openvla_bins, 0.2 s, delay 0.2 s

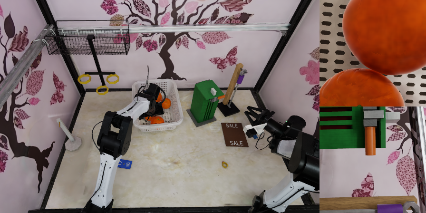R 412 21 855, -65 -58 50, -1 -64 -77, 34. L -48 39 1037, 4 26 96, 97 -23 3, 88. Camera 873, -1 -65 -76

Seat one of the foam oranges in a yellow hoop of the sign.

128 128 128 128 128 128 92 128 128 128 128 128 128 241
